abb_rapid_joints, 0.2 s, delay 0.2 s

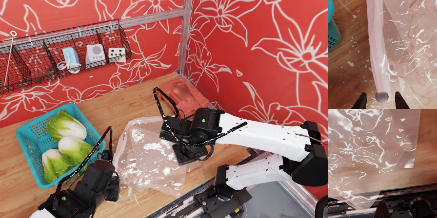R joints 44 62 56 -79 8 52, 132 -209 152, 17 -3 -98, -15 -99 1, 0. L joints -59 74 44 -25 -14 -18, 199 53 108, 50 -34 -80, -57 -82 -1, 37. Camera -88 2 742, 59 -32 -75, -47 -88 1
T_ROB_R: MoveAbsJ [43.7,61.5,56.3,-79.5,8.4,51.9], vmax, fine, tool0;
T_ROB_R: g_MoveTo 0.0;
T_ROB_L: MoveAbsJ [-58.5,73.8,43.7,-25.3,-14.3,-18.5], vmax, fine, tool0;
T_ROB_L: g_MoveTo 37.0;

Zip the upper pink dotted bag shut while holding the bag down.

T_ROB_L: MoveAbsJ [-58.4,74.6,41.7,-22.2,-14.1,-18.1], vmax, fine, tool0;
T_ROB_L: g_MoveTo 35.7;
